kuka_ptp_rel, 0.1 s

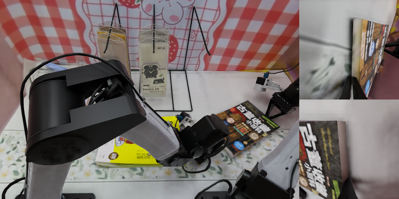R joints -40 129 93 -77 -10 -67, 269 -417 13, -18 39 -90, 38 -82 -43, 0. L joints -71 116 52 24 -9 -97, 179 -218 13, 38 -67 -63, 31 -55 78, 7. Camera -81 0 551, 62 -2 -78, -2 -100 1

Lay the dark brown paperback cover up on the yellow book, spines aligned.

R: PTP_REL {A1 -0.15, A2 0.06, A3 0.14, A4 0.08, A5 -0.10, A6 -0.13}
L: PTP_REL {A1 -0.14, A2 -0.18, A3 -1.83, A4 4.04, A5 -0.44, A6 0.29}
L: GRIP(22.5)
